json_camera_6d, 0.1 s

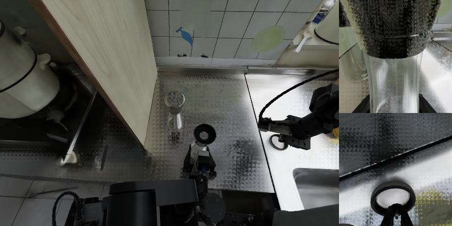R 413 94 539, 9 43 90, 36 -85 37, 12. L 101 125 509, 13 -82 55, 99 9 -9, 55. Camera 747, -3 -51 -86
{"right": {"position": [0.413, 0.094, 0.539], "rotation": [-0.928, -0.289, 0.234, 0.360, -0.855, 0.373], "gripper": 0.012}, "left": {"position": [0.101, 0.125, 0.509], "rotation": [-0.027, -0.560, -0.828, 0.992, 0.090, -0.093], "gripper": 0.055}}

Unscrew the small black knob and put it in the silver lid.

{"right": {"position": [0.413, 0.102, 0.543], "rotation": [-0.920, -0.310, 0.241, 0.383, -0.843, 0.377], "gripper": 0.010}, "left": {"position": [0.101, 0.126, 0.509], "rotation": [-0.028, -0.561, -0.828, 0.991, 0.090, -0.094], "gripper": 0.015}}
